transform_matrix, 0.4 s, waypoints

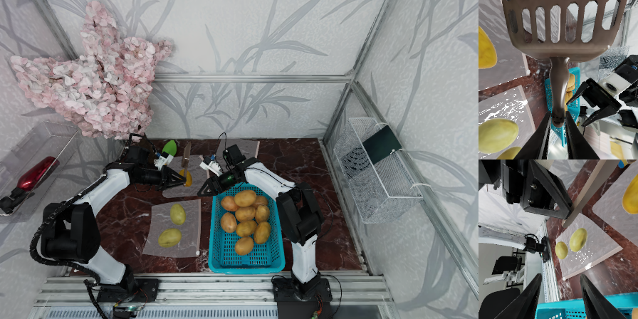R 299 51 175, -24 85 -46, 59 -25 -77, 54. L 351 144 177, 19 -84 -51, -6 -53 85, 19. Camera -121 -78 894, 63 -1 -78, 0 -100 1
right matrix: 0.769 0.592 -0.243 0.299 0.461 -0.248 0.852 0.051 0.444 -0.767 -0.463 0.175; gripper: 0.054
left matrix: 0.980 -0.061 0.190 0.351 0.130 -0.530 -0.838 0.144 0.152 0.846 -0.512 0.177; gripper: 0.019

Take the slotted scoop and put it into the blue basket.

right matrix: 0.865 0.473 -0.168 0.328 0.269 -0.155 0.951 0.024 0.423 -0.867 -0.262 0.203
left matrix: 0.972 -0.118 0.201 0.349 0.165 -0.264 -0.950 0.083 0.165 0.957 -0.237 0.201; gripper: 0.014
